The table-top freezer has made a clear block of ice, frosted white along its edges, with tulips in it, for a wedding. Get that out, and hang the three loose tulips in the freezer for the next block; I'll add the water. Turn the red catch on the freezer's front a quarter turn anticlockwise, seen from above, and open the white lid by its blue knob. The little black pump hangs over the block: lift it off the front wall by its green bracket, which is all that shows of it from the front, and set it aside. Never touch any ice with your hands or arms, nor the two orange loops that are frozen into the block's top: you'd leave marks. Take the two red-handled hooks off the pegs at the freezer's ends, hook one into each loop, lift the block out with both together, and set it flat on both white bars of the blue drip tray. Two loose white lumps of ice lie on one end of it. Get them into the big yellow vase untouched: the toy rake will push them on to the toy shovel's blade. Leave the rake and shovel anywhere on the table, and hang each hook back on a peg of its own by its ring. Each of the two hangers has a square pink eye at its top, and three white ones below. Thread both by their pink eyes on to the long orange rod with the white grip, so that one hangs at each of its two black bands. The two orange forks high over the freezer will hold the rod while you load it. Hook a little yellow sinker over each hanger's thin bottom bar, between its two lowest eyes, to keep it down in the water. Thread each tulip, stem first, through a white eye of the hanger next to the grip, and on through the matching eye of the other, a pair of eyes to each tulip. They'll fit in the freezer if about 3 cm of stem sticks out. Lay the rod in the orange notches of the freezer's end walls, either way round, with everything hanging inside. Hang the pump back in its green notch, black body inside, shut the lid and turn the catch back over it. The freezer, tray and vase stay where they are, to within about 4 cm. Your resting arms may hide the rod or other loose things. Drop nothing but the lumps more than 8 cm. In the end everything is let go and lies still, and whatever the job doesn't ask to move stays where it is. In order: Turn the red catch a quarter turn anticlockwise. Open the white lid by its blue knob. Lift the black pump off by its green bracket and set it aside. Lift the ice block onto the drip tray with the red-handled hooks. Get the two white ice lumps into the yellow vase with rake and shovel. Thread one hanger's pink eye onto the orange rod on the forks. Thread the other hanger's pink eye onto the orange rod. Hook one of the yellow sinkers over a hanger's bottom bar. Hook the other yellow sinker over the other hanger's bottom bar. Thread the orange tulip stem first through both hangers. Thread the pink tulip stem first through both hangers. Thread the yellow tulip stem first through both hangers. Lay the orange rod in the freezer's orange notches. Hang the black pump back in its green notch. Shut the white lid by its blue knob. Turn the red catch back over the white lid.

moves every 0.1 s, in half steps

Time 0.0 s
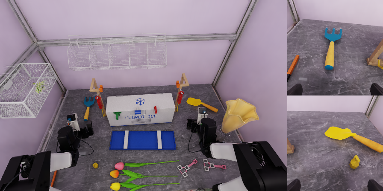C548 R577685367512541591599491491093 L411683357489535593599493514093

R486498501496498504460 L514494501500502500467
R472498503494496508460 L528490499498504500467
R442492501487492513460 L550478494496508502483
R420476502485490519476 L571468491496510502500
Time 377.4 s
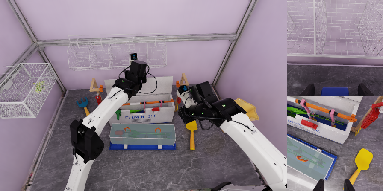C548 R543645347476582552591500542029 L487632407493539592600498508060

L498512496
L498512498
L498510498
L498506498
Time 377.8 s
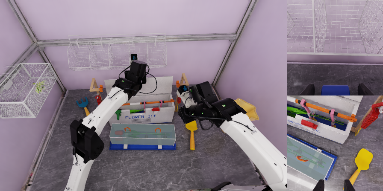C548 R543645347476582552591500542029 L487633407494541591600499507060

L498504500
hold
hold
hold
L500502500500500500460
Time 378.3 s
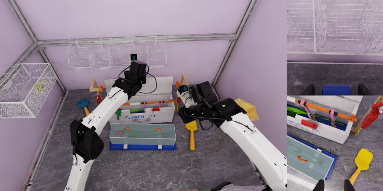C548 R543645347476582552591500542029 L486633407493541591600499507051

L500502500502500500460
L500502500500500500460
L500502500500500500467
L500502500500500500467
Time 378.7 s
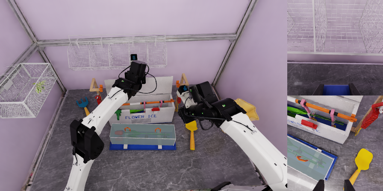C548 R543645347476582552591500542029 L486634407494541591600499507034

L500502500500500500467
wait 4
L500500492
L501498484
L504496456498500500490
L506494426494500500490
L504494422492498500490
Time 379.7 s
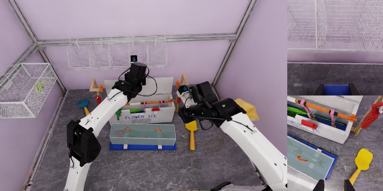C548 R543645347476582552591500542029 L487633403494539592600499507034

L500502412490498500490
L503512408488498499490
L502514412490498500490
L500528412488498499490
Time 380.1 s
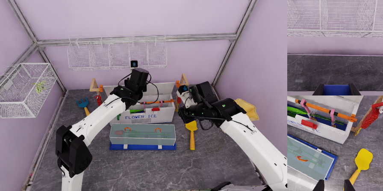C548 R543645347476582552591500542029 L488633391494542590600499507034

L502536412488498499490
L500538420490498500490
L500550424490498500490
L504558426490498500490
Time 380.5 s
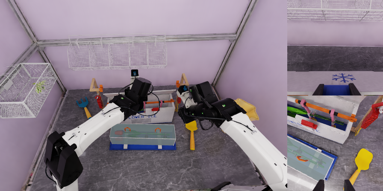C548 R543645347476582552591500542029 L488637380494545589600499507034

L503554436492500500490
L503564444492500500490
L502570450492500500490
L502566456494500500490
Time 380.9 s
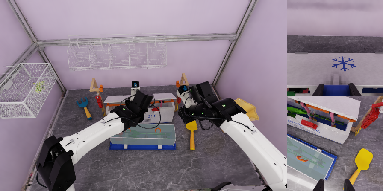C548 R543645347476582552591500542029 L489648370494549587600499507034

L502562468494500500490
L501552478
L499540486
L498520492504500500490
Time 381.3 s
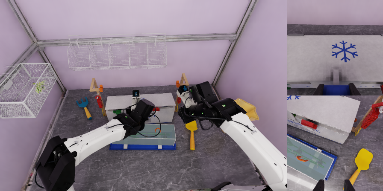C548 R543645347476582552591500542029 L490658365494553584600499507034

L498510496
L498506498504500500490
L498510498
L498510498
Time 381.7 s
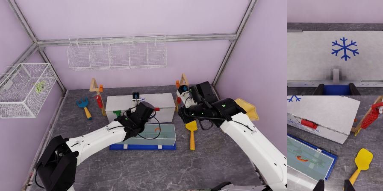C548 R543645347476582552591500542029 L490661365494553584600499507034

L500508498
L500508498502498500490
L500510498
L498510498
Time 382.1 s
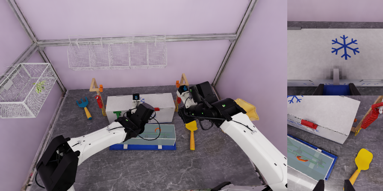C548 R543645347476582552591500542029 L490663365494554584600499507034

L498508498
hold
hold
hold
L498498498502498500527
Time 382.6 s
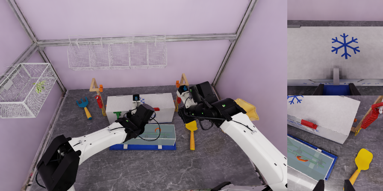C548 R543645347476582552591500542029 L490664364494554584600499507035

L498498500502498500527
L498498500502500500524
hold
hold
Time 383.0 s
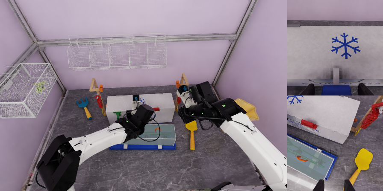C548 R543645347476582552591500542029 L490664364494553584600499507060

L500494498
L500494500
L500494498
L500494498
L500494498
L500496500
L500496500
L500494500
L500496498
L500496500
L500496500
L500496500
L500496498
L500496498
L500496500
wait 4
